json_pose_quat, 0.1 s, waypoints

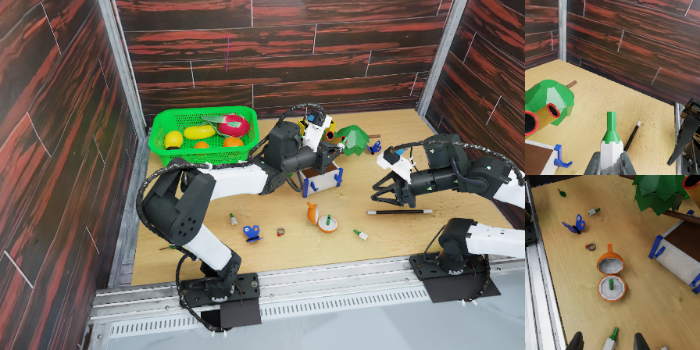R 125 -111 185, 33 77 -54, 90 -43 -6, 36. L 222 -24 257, 37 -92 -13, -89 -39 22, 17. Camera -462 256 835, 72 -9 -68, -12 -99 0
{"right": {"position": [0.125, -0.111, 0.185], "rotation": [0.277, -0.749, -0.458, -0.390], "gripper": 0.036}, "left": {"position": [0.222, -0.024, 0.257], "rotation": [0.428, 0.668, -0.348, 0.500], "gripper": 0.017}}

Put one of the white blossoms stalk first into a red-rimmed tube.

{"right": {"position": [0.113, -0.130, 0.115], "rotation": [0.188, -0.834, -0.366, -0.367], "gripper": 0.035}, "left": {"position": [0.232, -0.025, 0.259], "rotation": [0.430, 0.739, -0.243, 0.459], "gripper": 0.002}}
